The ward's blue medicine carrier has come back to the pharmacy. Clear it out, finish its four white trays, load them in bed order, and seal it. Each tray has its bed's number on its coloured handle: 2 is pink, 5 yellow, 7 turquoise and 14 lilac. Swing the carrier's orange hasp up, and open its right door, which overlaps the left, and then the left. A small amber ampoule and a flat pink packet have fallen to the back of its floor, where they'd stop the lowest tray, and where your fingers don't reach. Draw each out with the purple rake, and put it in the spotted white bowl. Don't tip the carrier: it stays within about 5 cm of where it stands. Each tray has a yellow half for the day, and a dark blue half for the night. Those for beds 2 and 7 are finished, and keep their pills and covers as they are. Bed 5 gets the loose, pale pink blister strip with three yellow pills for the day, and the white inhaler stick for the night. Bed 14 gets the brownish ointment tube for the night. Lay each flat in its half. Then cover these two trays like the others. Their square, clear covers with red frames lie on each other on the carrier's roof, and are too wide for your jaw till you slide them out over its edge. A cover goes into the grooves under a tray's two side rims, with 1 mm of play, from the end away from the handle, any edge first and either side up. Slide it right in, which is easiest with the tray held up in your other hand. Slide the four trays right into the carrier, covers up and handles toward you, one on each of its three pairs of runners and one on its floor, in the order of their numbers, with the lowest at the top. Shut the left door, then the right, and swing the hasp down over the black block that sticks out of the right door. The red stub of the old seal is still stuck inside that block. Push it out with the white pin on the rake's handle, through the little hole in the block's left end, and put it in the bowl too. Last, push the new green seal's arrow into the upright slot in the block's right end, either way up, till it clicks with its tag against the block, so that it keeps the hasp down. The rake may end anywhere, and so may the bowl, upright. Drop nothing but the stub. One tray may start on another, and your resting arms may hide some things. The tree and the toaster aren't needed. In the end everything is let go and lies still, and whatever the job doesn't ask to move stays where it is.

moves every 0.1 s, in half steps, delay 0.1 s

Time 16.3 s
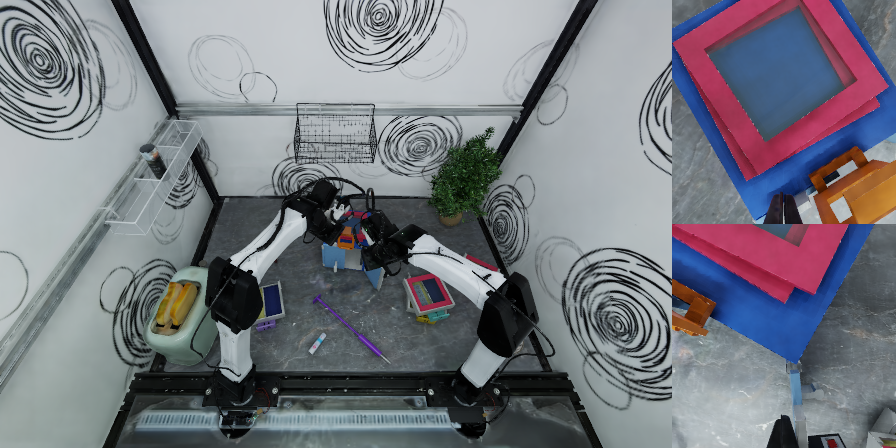C550 R529688366486591539595501532000 L499678382526591533578501437000

R483410476517500504540 L497526510504496500500
R469404457525494507525 L498538502
R467412441529490511500 L497546490
R459442410532482514500 L492536467
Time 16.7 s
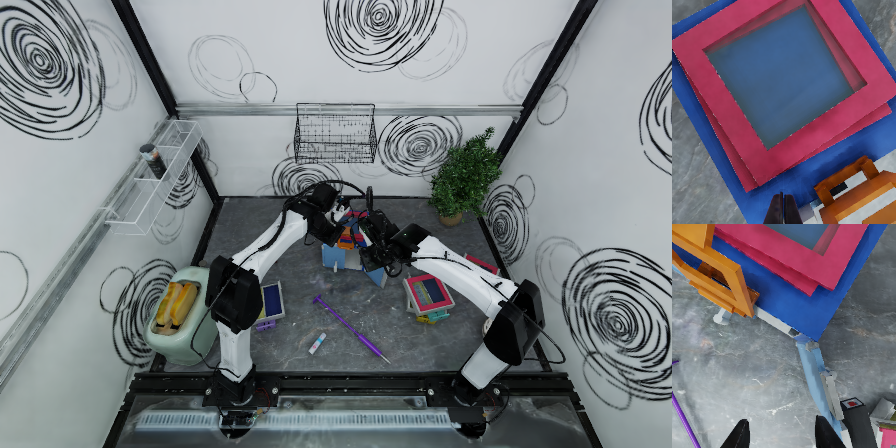C550 R526681362484589542593500536040 L500680383526590535578501438000

R461474388532476516500 L486520449
R467510377530474519500 L468514431498500502500
R472524380531474525500 L451518427493500505500
R483546393530476529500 L441520443491500507500
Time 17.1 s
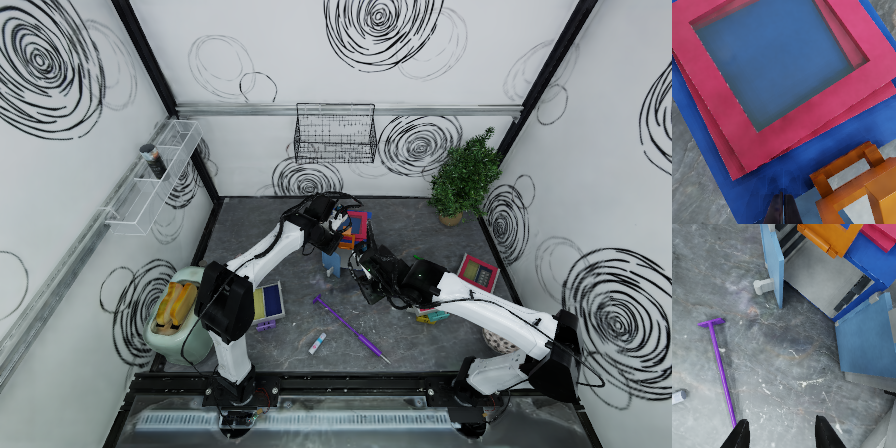C550 R521678341472583548585499552040 L499684380527588538579502439000

R489558405528478531500 L436524451489502507500
R497572420524480531500 L428526466487500510500
R500578428522482532500 L421526477485498510500
R500570446518486530500 L433528478487496512500
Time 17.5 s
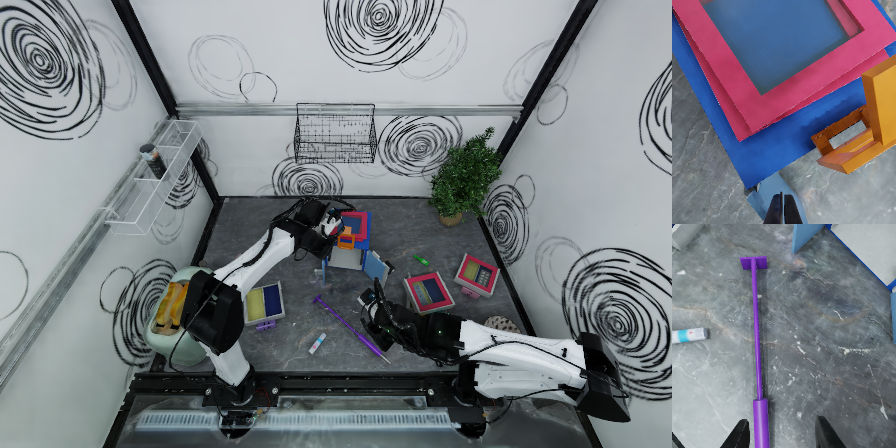C550 R525696317457576548573498569040 L494683376530587538578501437000

R497560456516490530500 L447526476487496512500
R491542479511498523500 L462508466489498511500
R491538493506502515500 L474480465495498507500
R485510506504506516500 L480452466498496504540
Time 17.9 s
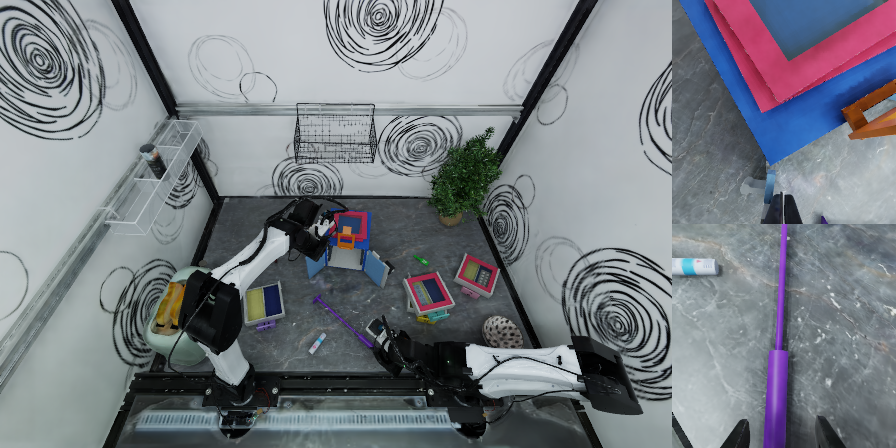C550 R529711308450573546565497576040 L489686375527590535579500439000

R483494508504506516500 L486426467504494500540
R483482508504506516500 L466420486506482501525
R485480508504506514500 L444428503504470502500
R489484507503506512500 L416444518496454502500
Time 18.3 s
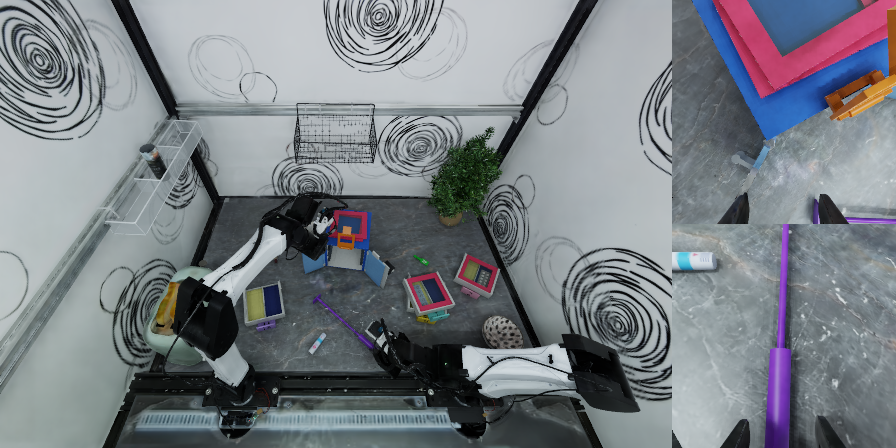C550 R528714308448571547566498575040 L487679372526590536581500441039

R493488505503504508500 L393456529493444505500
R494494503 L386474540492438503500
R498498502 L392498543490438503500
L402544544490444503500
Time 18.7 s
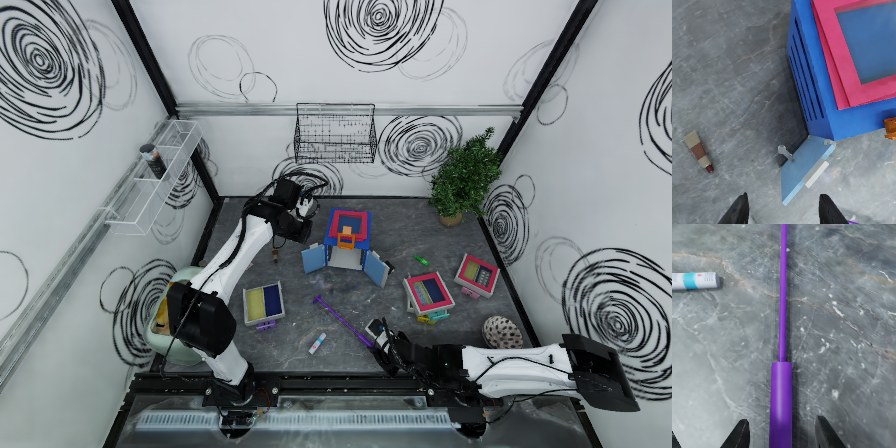C550 R527712309446568549567500574040 L474669380517589543593500464039

L411570545492446501500
L414600542494450501500
L416624542494450501500
L418640540494452503500
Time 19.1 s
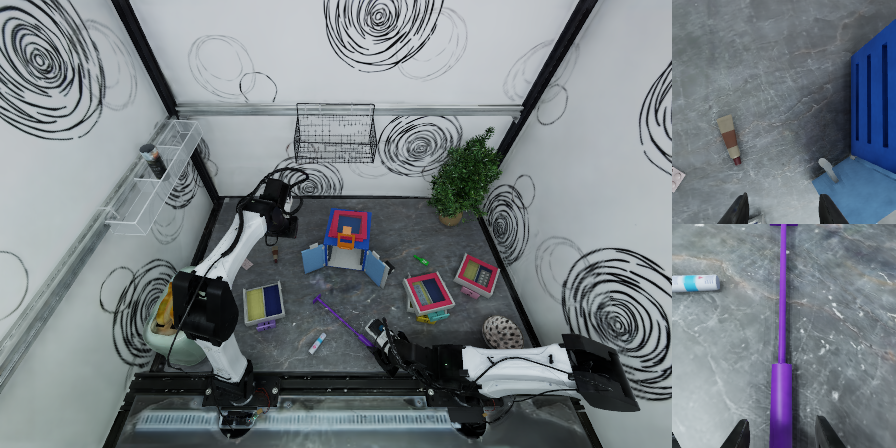C550 R527712309446568549567500574040 L461680387505591541600499490039

L418638538494454503500
L429618533496462502500
L439598527498468502500
L461576511498480502500
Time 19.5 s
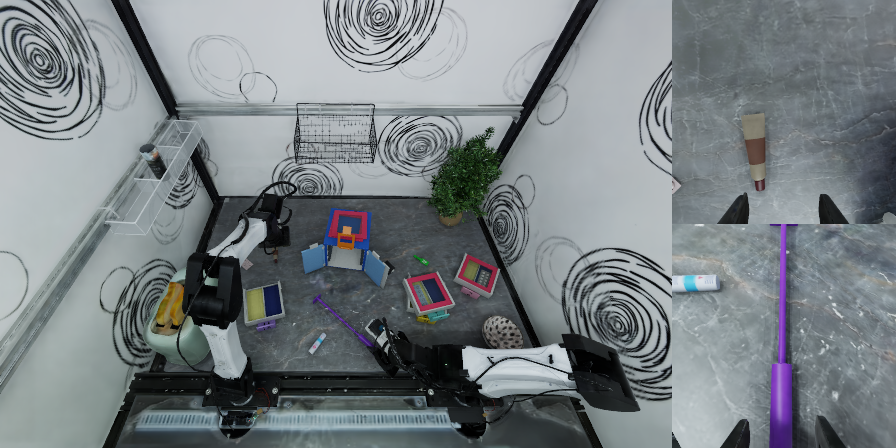C550 R527712309446568549567500574040 L451700391497594535600500509039

L475568497496488502500
L485546490496494504500
L487528489498496504500
L487516489
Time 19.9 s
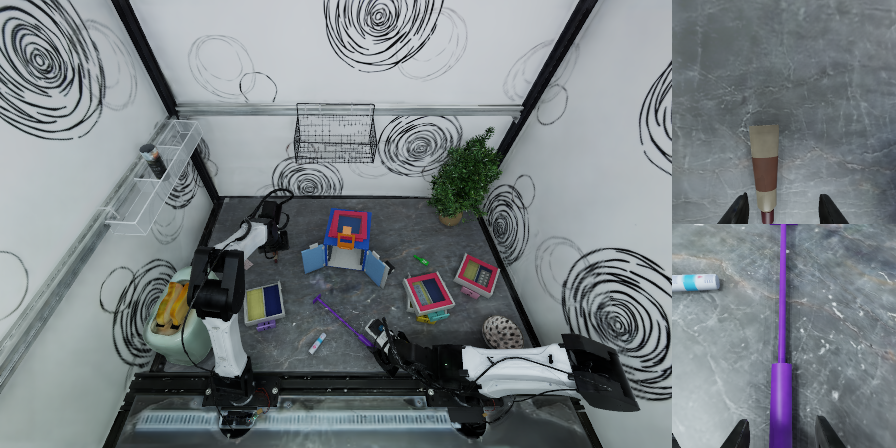C550 R527712309446568549567500574040 L447710393495594534599500516039

L487514489
L486512488496496502500
L486512486494496503500
L488512485494496503500
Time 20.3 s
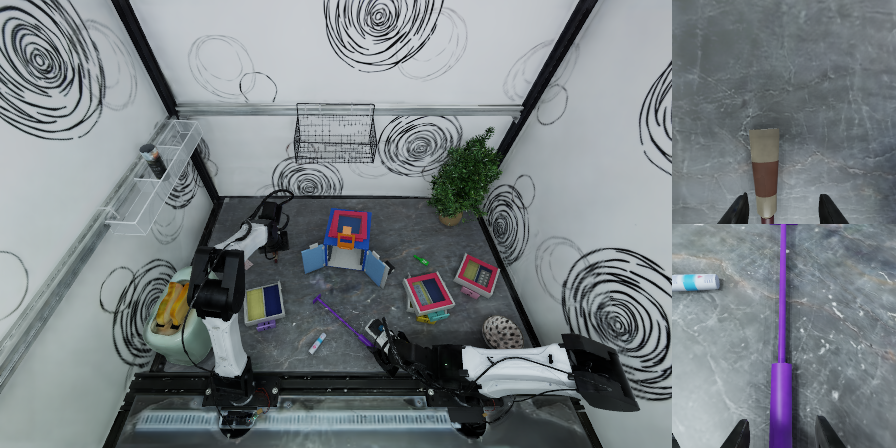C550 R527712309446568549567500574040 L447711394494593535599500517039

L491508489
L493506491
L497502494
L497500494
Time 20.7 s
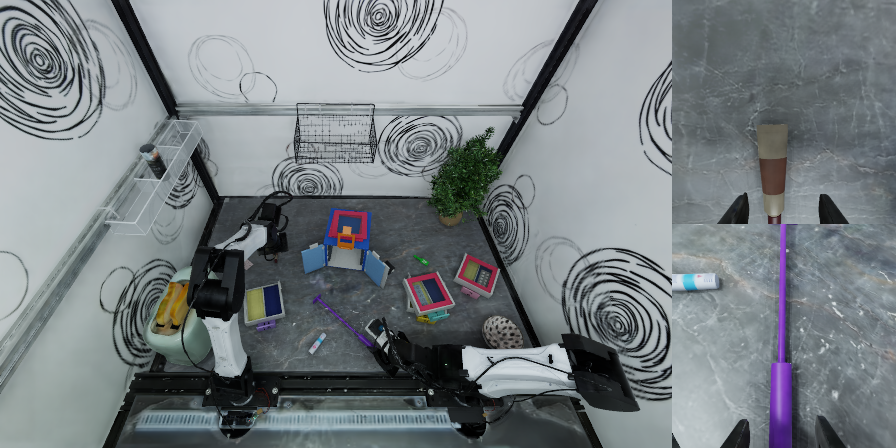C550 R527713309446568549568500574040 L446712393493594534598501518039

L500500496
hold
hold
hold
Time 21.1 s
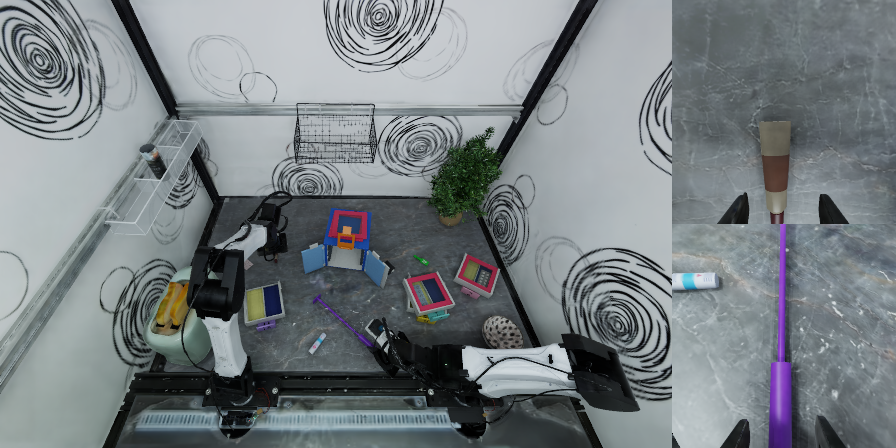C550 R527713309446568549568500574040 L445712392493594533598501518040

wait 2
L499510506504502500500
L497522508506502499500
L495536507
L495544507
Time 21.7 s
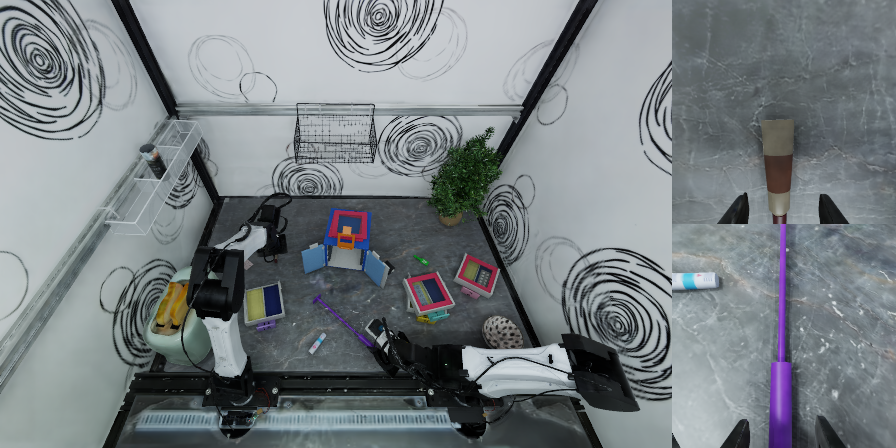C550 R527713309446568549567500574040 L445714391492594533598501519040

L497540508502502500500
L501536508
L503520510
L503512508
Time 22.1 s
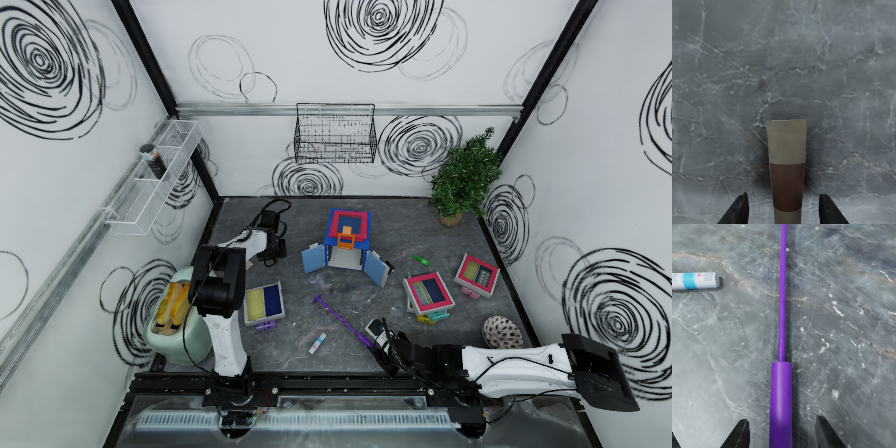C550 R527713309446568549567500574040 L444720391492594532598502520040

L503506508
L503508506
L503508506
L502508504
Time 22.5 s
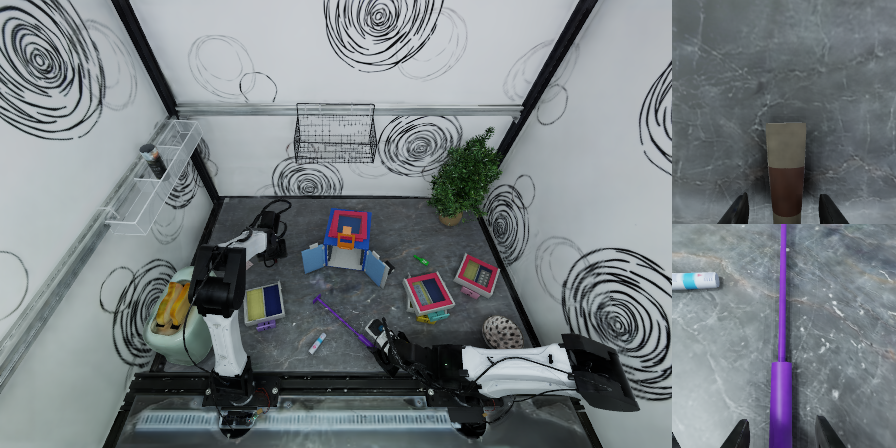C550 R527713309446568549567500574040 L444720391492594533598501520040

L502506504
L502506502
L502504502
hold
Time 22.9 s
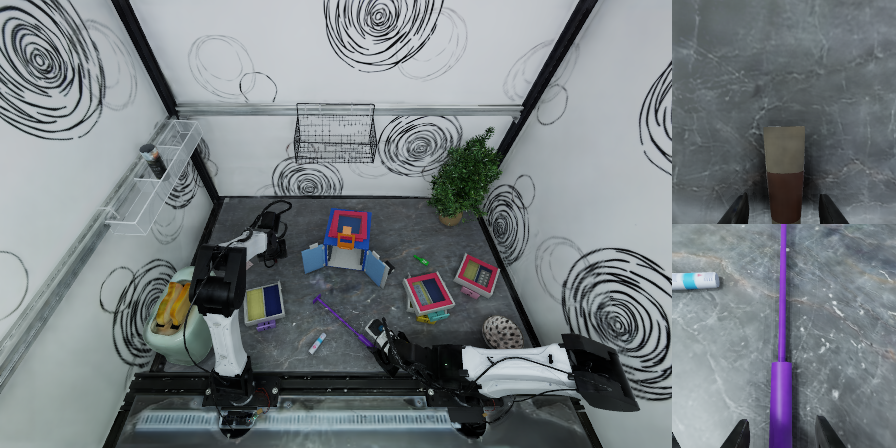C550 R527713309446568549567500574040 L444721392492594533598501519040

hold
hold
hold
L502500500498500498471
L502500498498500500471
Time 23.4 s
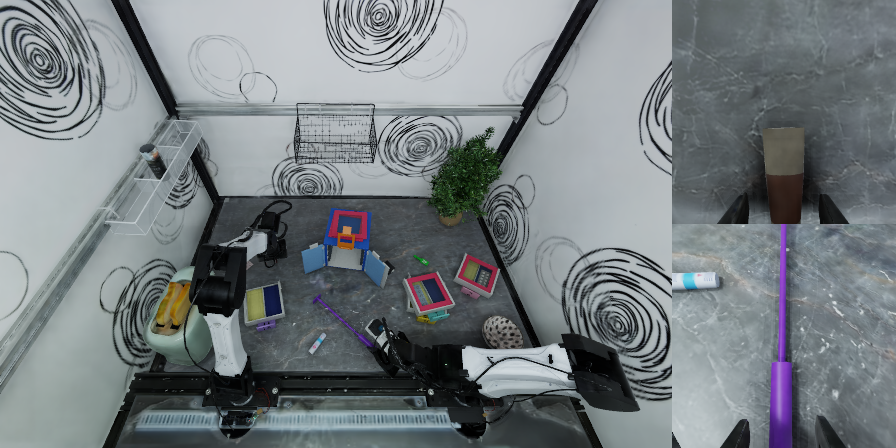C550 R527713309446568549567500574040 L444721392492594534598502518033

L500498500498500500485
L500498500498500500493
L500498500498500500493
L500498500498500500493
hold
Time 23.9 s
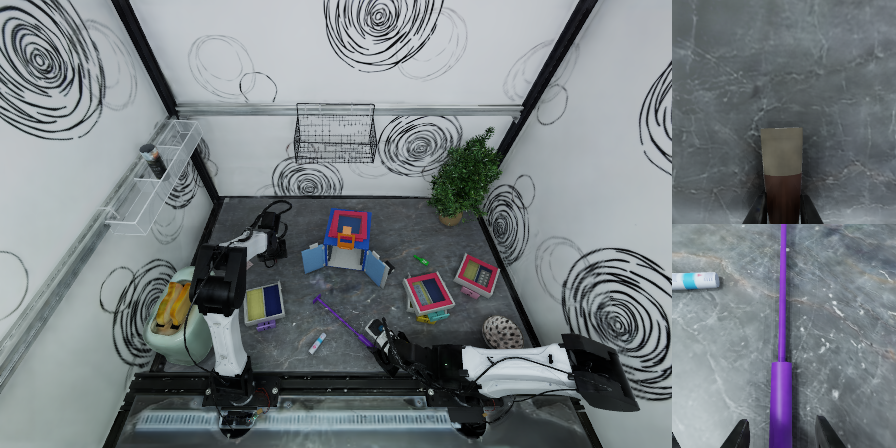C550 R527713309446568549567500574040 L444721392492594533598502518018

L500498500500500500504
L499482494498500500500
L499466488496498500490
L505446475
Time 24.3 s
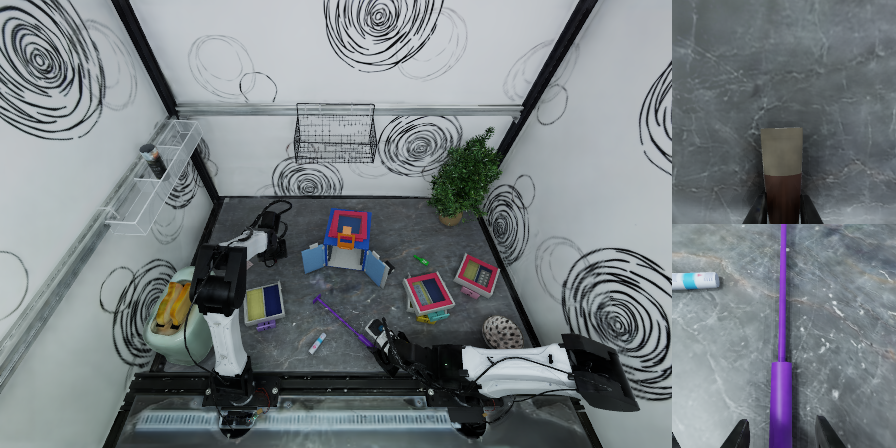C550 R527713309446568549567500574040 L444721391492595532598502518018

L510428467502496500504
L519414435508494499500
L525408406512492499500
L528428366508492499500
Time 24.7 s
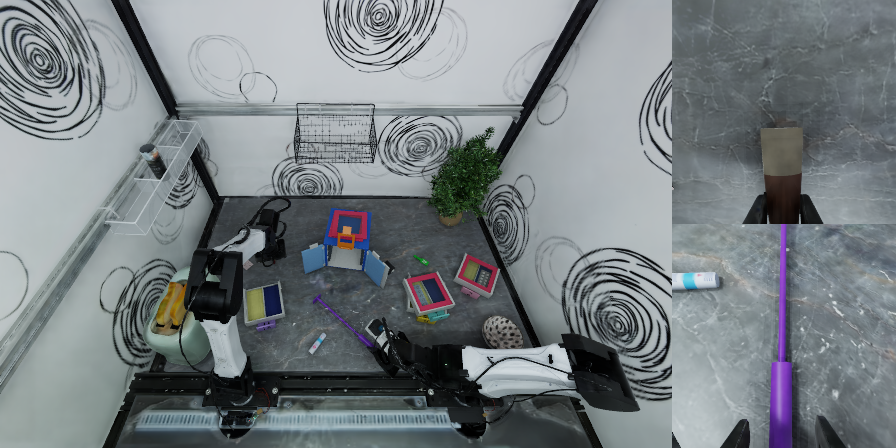C550 R527713309446568549567500574040 L444716387492595529598503519018

L524450348504490502500
L512472346502490502500
L502486349504490502500
L496494382506492501500
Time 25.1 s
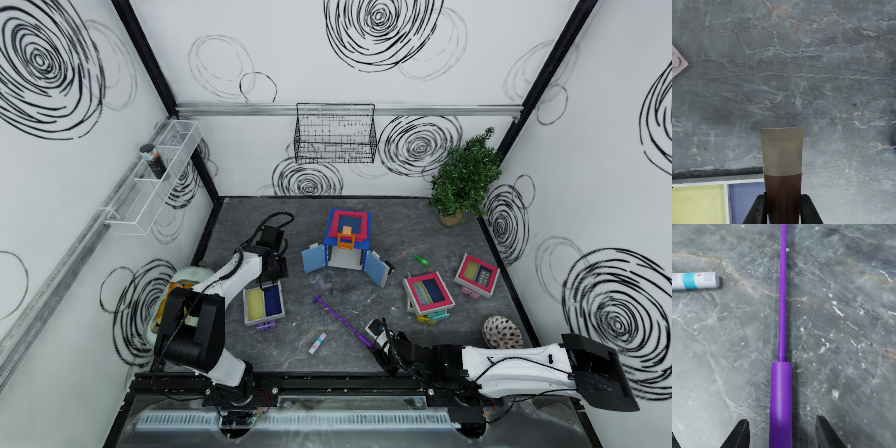C550 R527713309446568549567500574040 L449707361493595530598501520018

L495500410508492501500
L496514450506494501500
L494530470504496504500
L495524489504496504500
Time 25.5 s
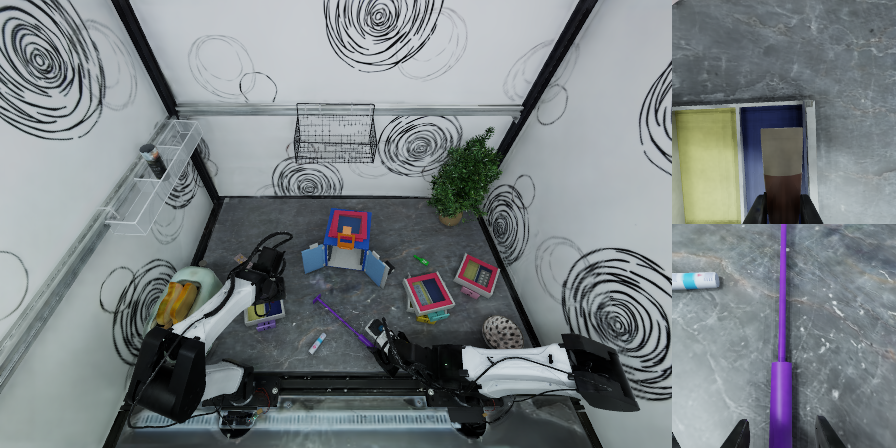C550 R527713309446568549567500574040 L449708346492595529598501521018

L498508502508496501500
L501496510510496501500
L499496510510498501500
L499498506508498501500
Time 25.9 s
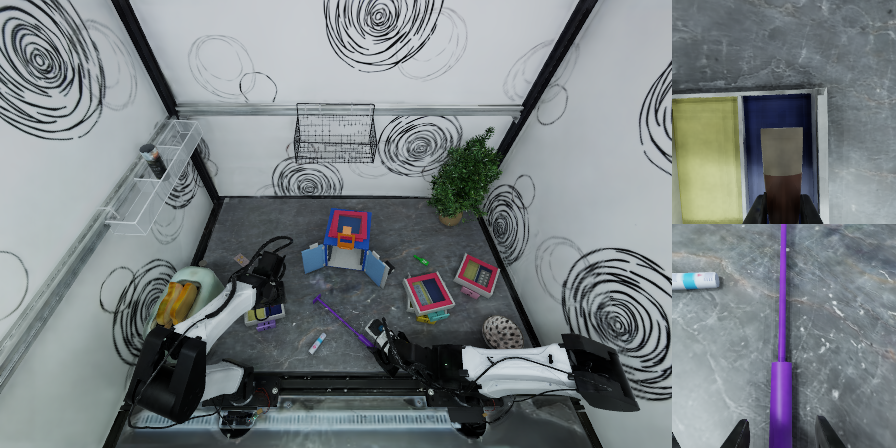C550 R527713309446568549567500574040 L449710344492595529598502522018

L499498506508498501500
L498498504506498501500
L500496502506498501500
L500494502
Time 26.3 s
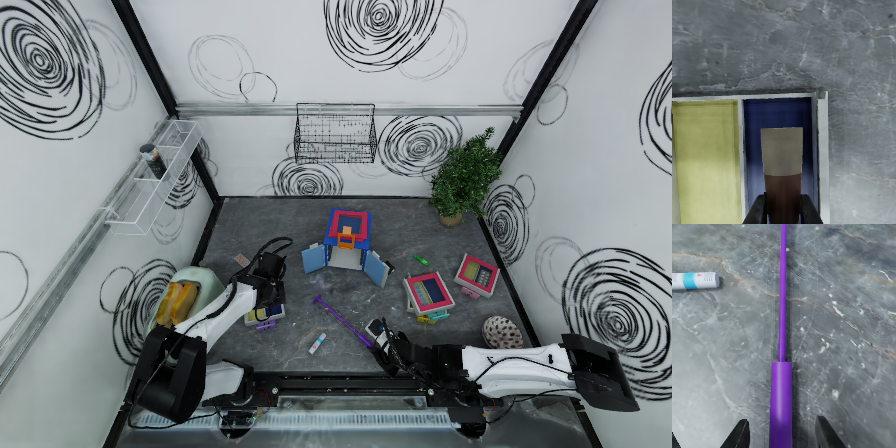C550 R527713309446568549567500574040 L449711345491595530597502522018

L500494502
hold
hold
hold
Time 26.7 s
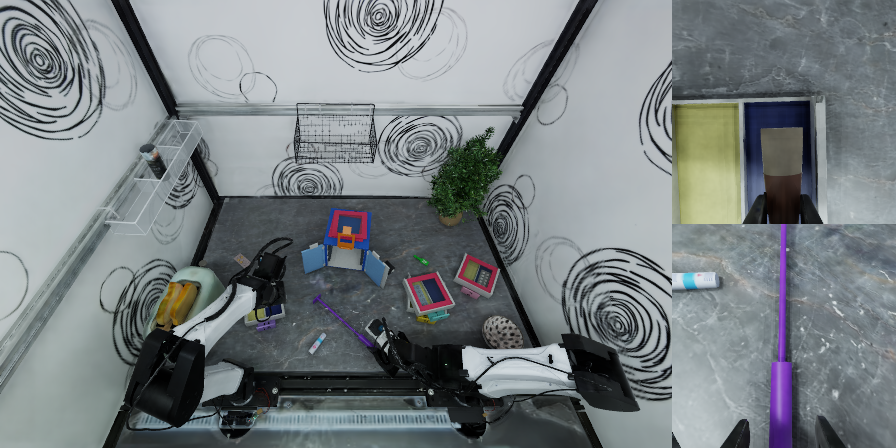C550 R527713309446568549567500574040 L449710345491594532597502523018

L498512502502500500500
L497522506504498498500
L494536503
L494544501
L494542499498500500500
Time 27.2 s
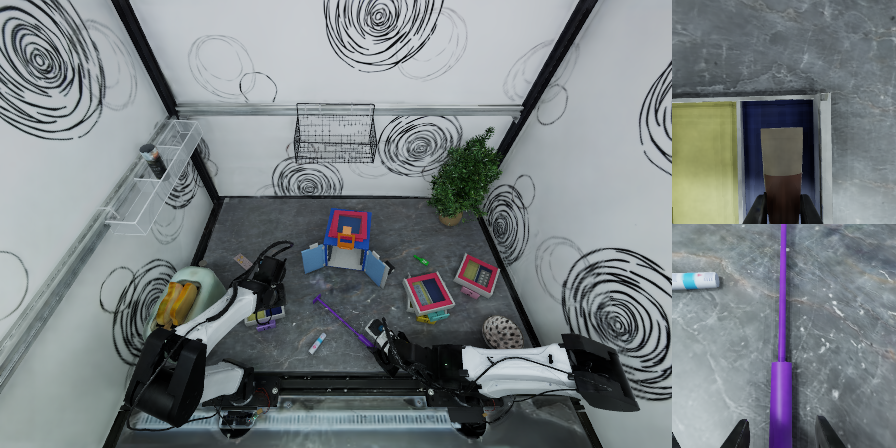C550 R527713309446568549567500574040 L449713345491594533597501523018

L496540496494500501500
L498524500
L498514500
L498508500
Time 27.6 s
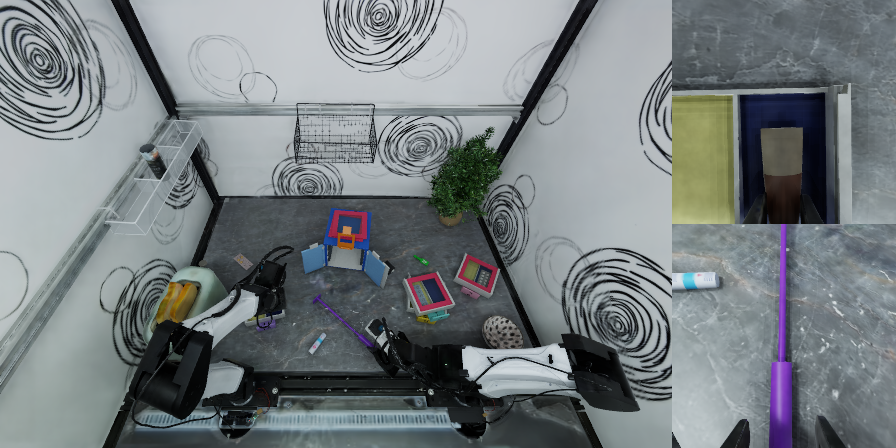C550 R527713309446568549567500574040 L448718344490594532597502523018

L498508498
L498508498
L498508498
L498508496
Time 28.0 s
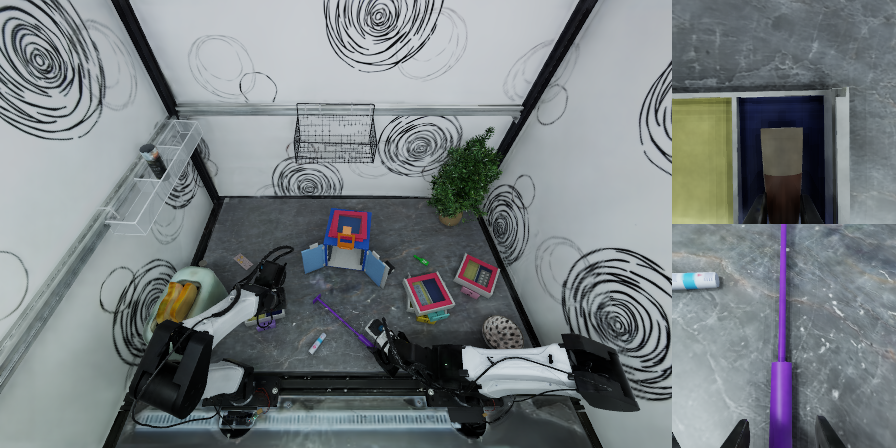C550 R527713309446568549567500574040 L448718344491594533597502523018

L498506498
hold
hold
hold
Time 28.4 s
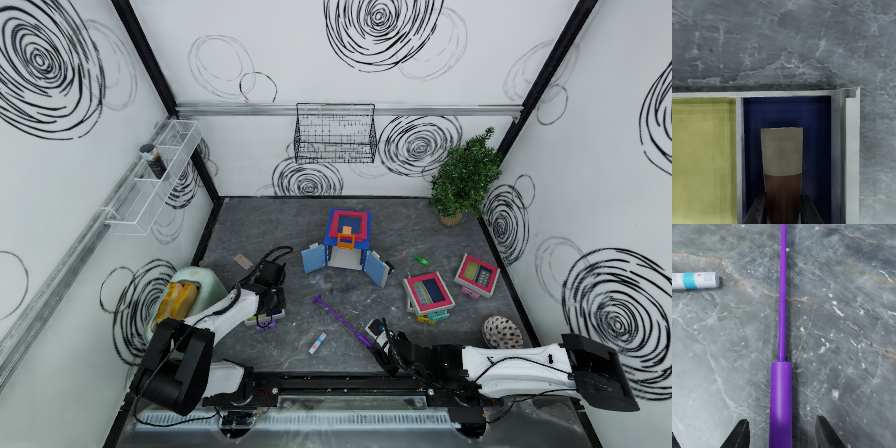C550 R527713309446568549567500574040 L448719344490594532597502524018

hold
hold
hold
hold
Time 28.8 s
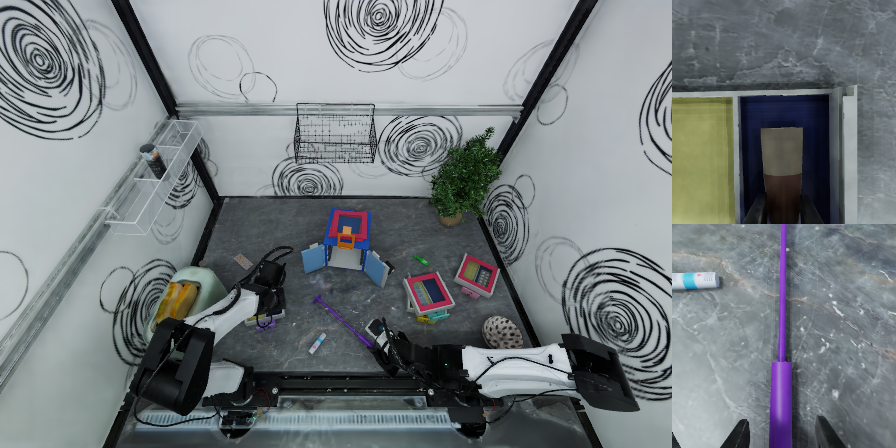C550 R527713309446568549567500574040 L448719344491594531597502523018

R491506505500500504500 L500500500500500500514
R483512510501500508500 L500500500500500500507
R479524511501500508500
R481526510503500508500
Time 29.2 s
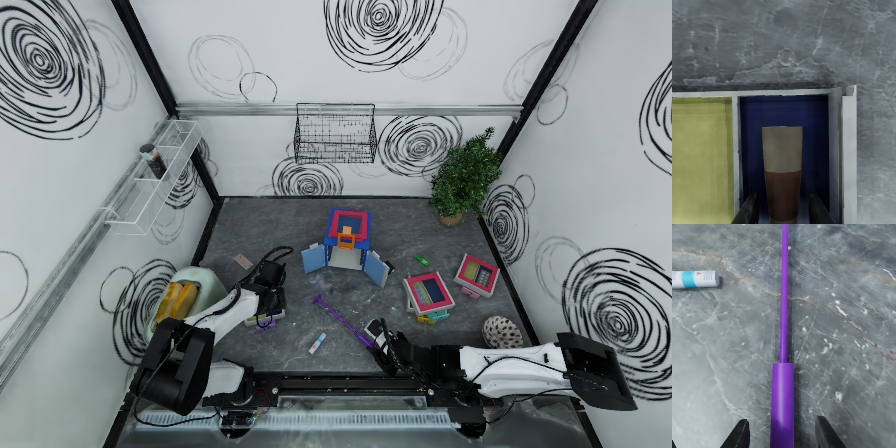C550 R527715309446569549567500574040 L448719344491594531597502523026

R485522508501500506500
R489512507501500506500
R487500508501502508500 L497484490496500502500
R491496505503502506500 L496466482492500503500
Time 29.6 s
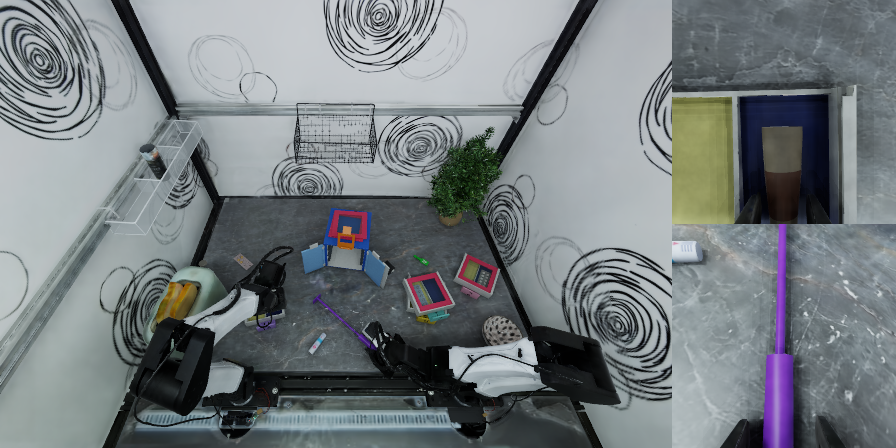C550 R527721310448571548567499574040 L448719344491594531597502523025

R493494505503500506500 L497444492498500502500
R495494505 L503420512506500499500
R496494504 L506436515508500499500
R496496504 L503460506
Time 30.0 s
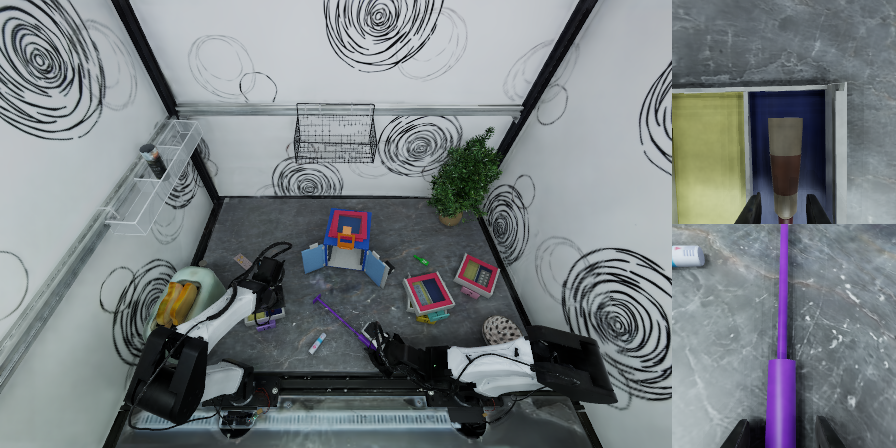C550 R526721310447570549567499574040 L448713344491595531597502523025

R496496504 L500482496
L500486496
L500484502
L502482504
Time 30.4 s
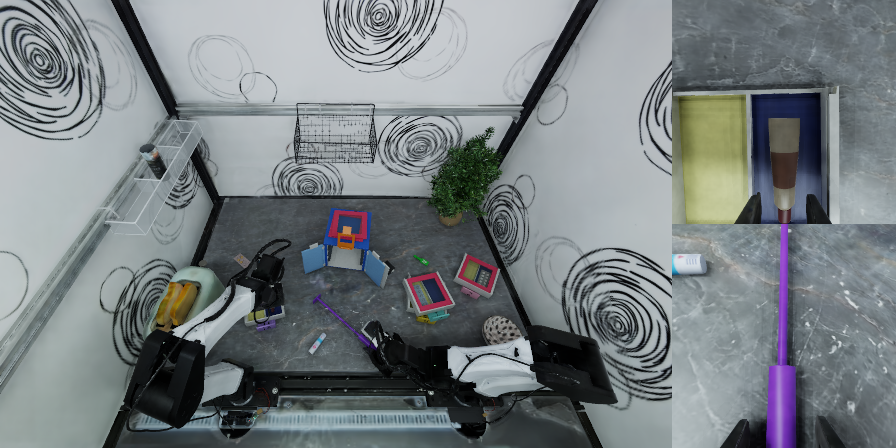C550 R525720310446568549567500574040 L448711343490595530597503523025

L503482506
L503486506
L500492504
hold
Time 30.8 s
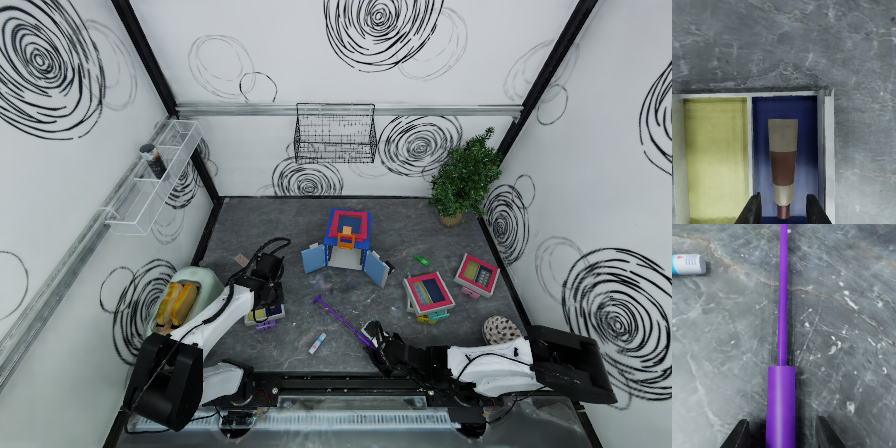C550 R525720311446568549567500574040 L448709344491595531597502523025

hold
hold
hold
R502500500498500500461
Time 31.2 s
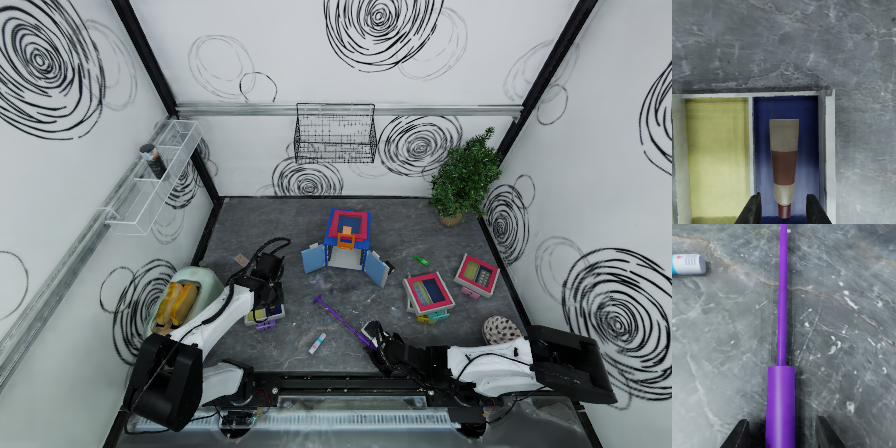C550 R525720311446568549567500574040 L448709344490595531597503523025

R502500500498500500461
R500500498500500500483
R500500498500500500485
R500500498500500500485
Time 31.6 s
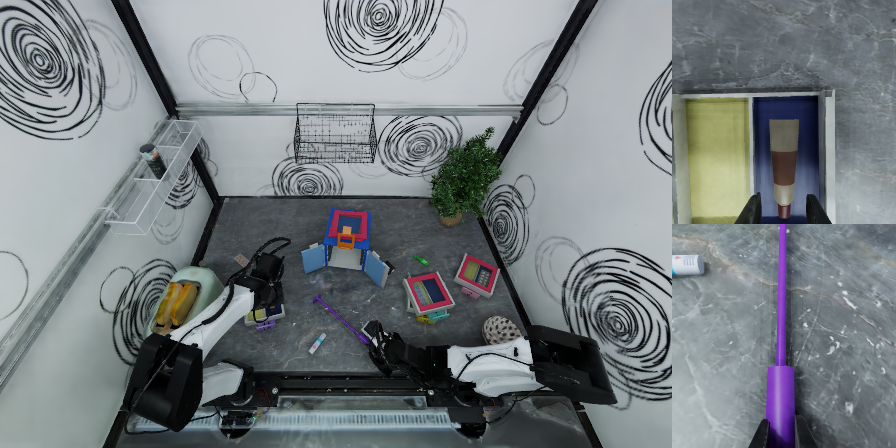C550 R525720311446568549567500574016 L448709344490594531597503523025

R502500498500500500485
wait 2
R510490499497502494490
R518480500497504490490
R511454505501510494490
R495434511504516502490
R481432524514536512490
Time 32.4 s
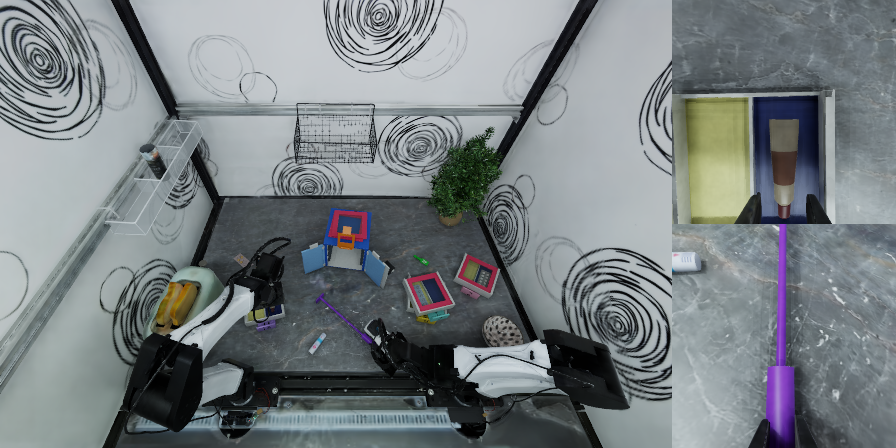C550 R527717311449570550569499573016 L448709344490594531597503523025

R473440531518550518490
R470458536526568519490
R467462542533582522490
R463460543539588524490
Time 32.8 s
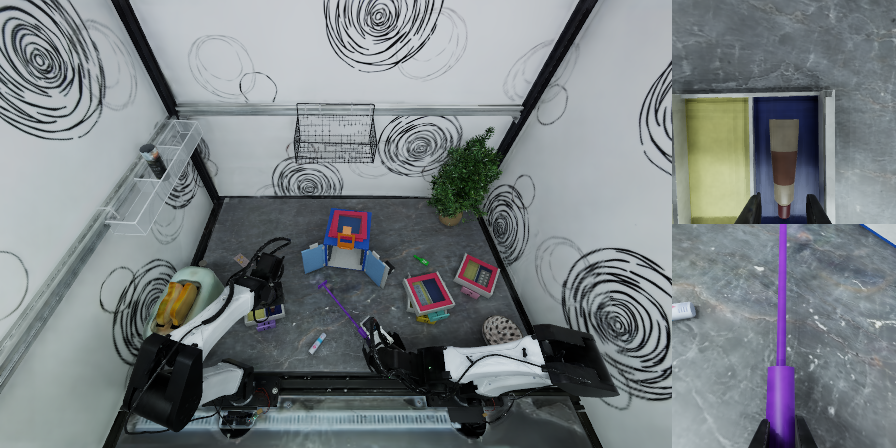C550 R523712313458565564581495558016 L448709344490594531597503523025

R465452542543592527490
R464450538543584525490
R470454534543576521490
R481466526536560514490
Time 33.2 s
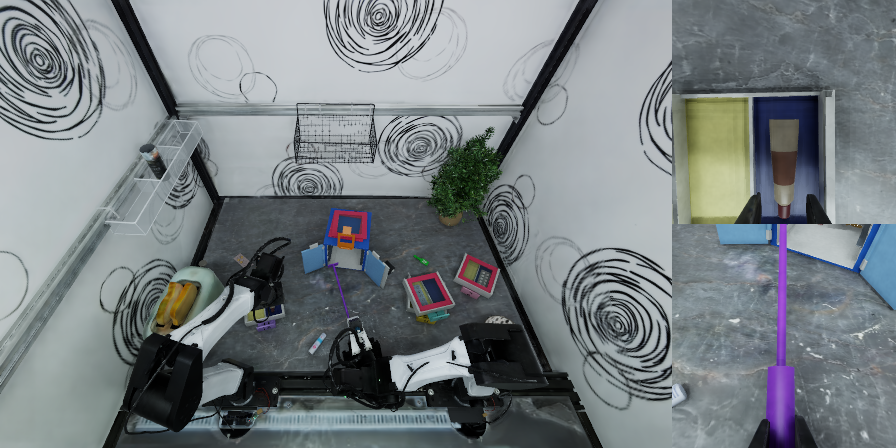C550 R512710317484551584598496521016 L448709344490594531597503523025

R486474520529544511490
R501494512523526503490
R505508507518512498490
R509506505515506494490
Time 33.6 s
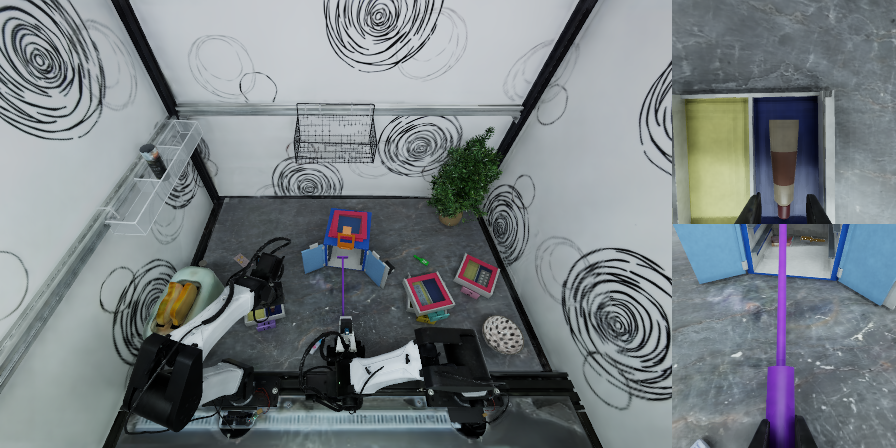C550 R506710320500544590600503499016 L448709344490594531597503523025

R504496504513502494490
R502486504511500495490
R500484502511500495490
R500484502511500495490
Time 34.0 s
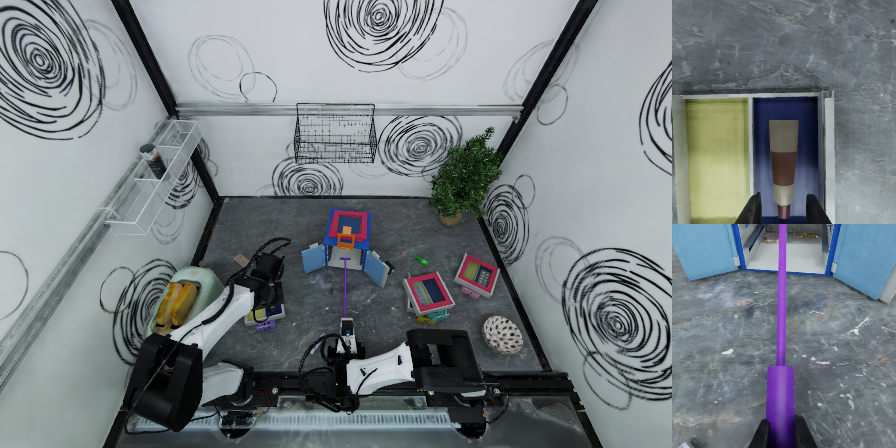C550 R507712320502543590600502497016 L448709344490594531597503523025

R500484502511500495490
R500488502509498495490
R502492502507498495490
R502496500504500496490
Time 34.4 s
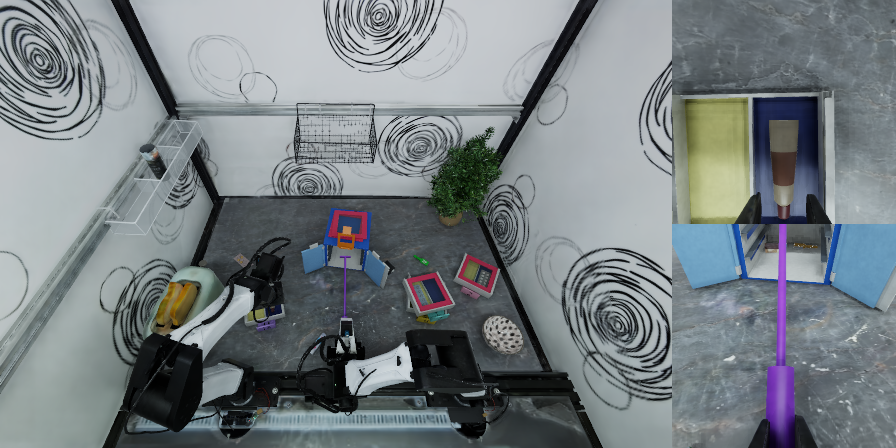C550 R507710320502539592600502497016 L448709344490594531597503523025

hold
hold
hold
hold
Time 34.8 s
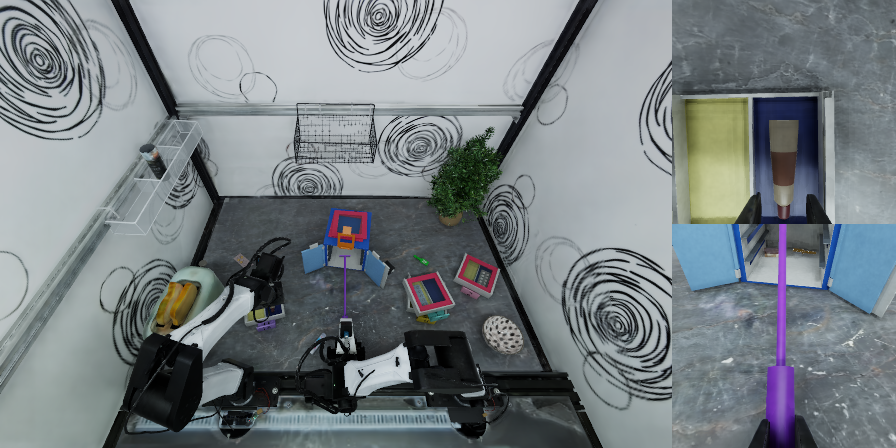C550 R507710320503538593600499497016 L448709344490594531597503523025

hold
R496502504488504499490
R495504509478510499490
R489502513468514500490
R490502515462516498490
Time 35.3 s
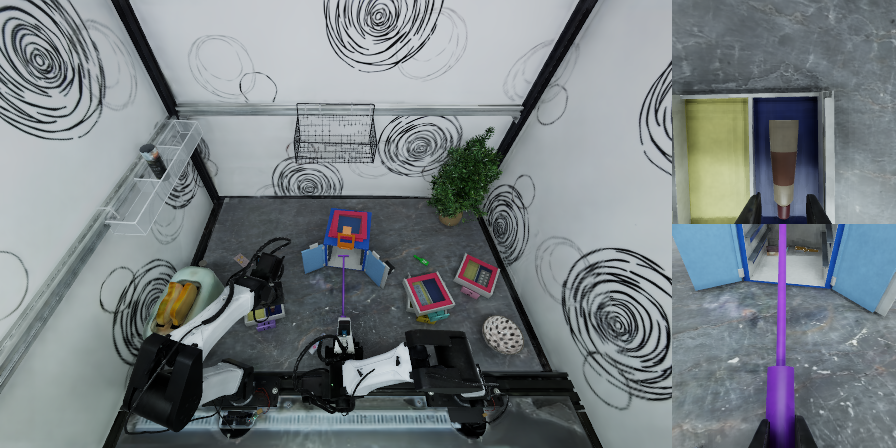C550 R506709320503540592600500497016 L448709344490594531597503523025

R489504523460516499490
R487506526460514499490
R489508542466510498490
R492512555471504497490
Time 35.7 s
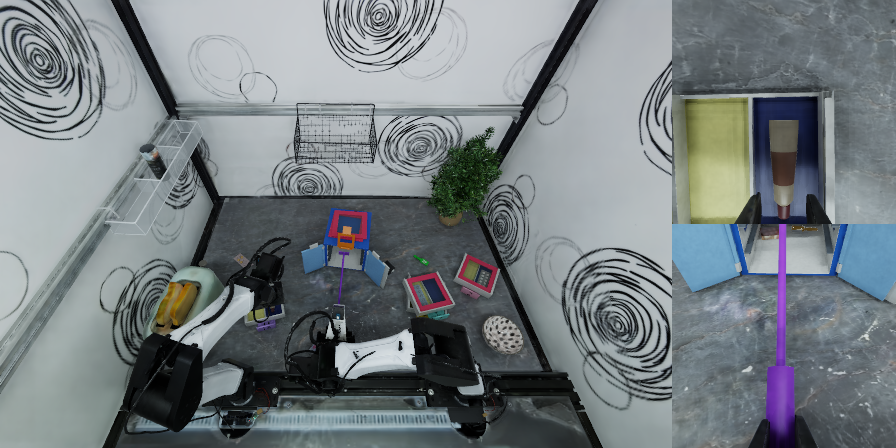C550 R501706324508553585599504488016 L448709344490594531597503523025

R502516566479500496490
R501514574484498500490
R499510575488496501490
R499508573488494503490
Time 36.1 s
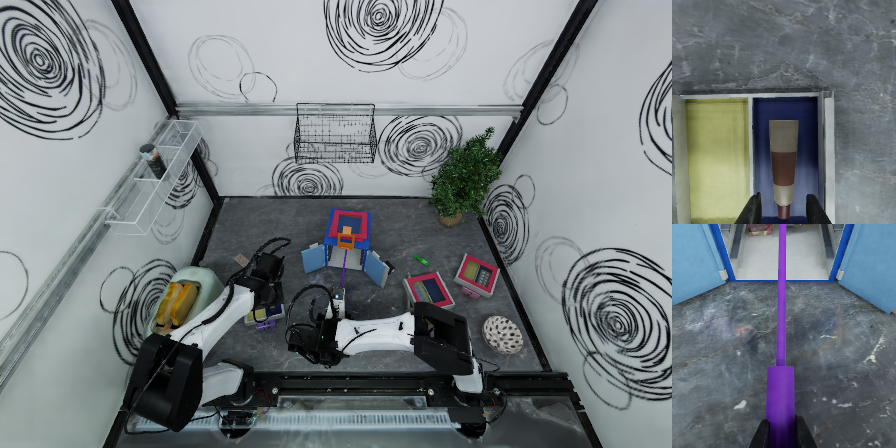C550 R502707336514560579598501482016 L448709344490594531597503523025

R496510569488492503490
R494510565489492505490
R489508562489492505490
R485508560489494505490
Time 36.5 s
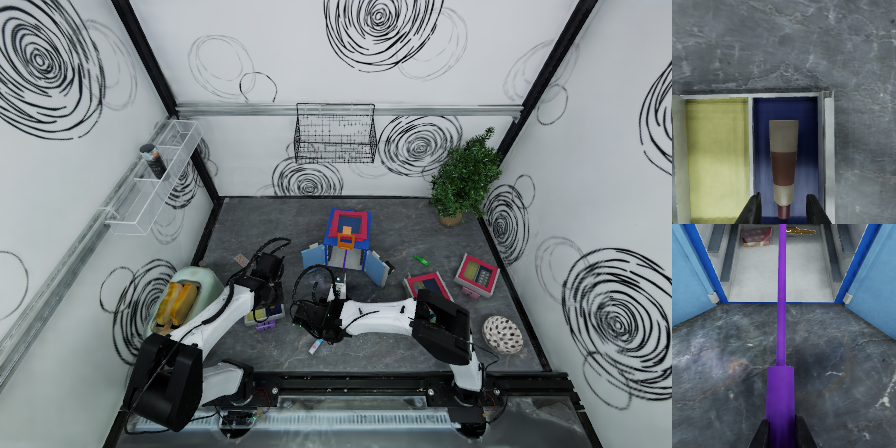C550 R504708347515562577598499482016 L448709344490594531597503523025

R483508558489494507490
R479506557491496509490
R482508538491496509490
R482506522493496509490
